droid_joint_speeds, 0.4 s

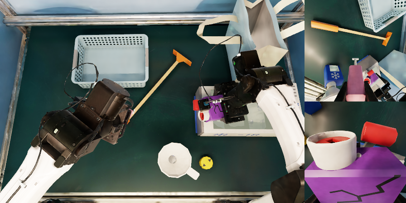R joints 8 107 92 -74 -13 -95, 348 -227 131, -1 22 -98, 98 20 4, 80. L joints -36 91 97 -70 0 -103, 291 83 257, 35 -26 -90, 83 -35 43, 24. Camera 150 -1 853, 29 1 -96, 0 -100 -1

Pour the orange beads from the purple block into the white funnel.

[0.04, -0.06, 0.39, -0.23, -0.15, 0.15, 0.58, 0.00, 0.00, 0.00, 0.00, 0.00, 0.00, 1.00]
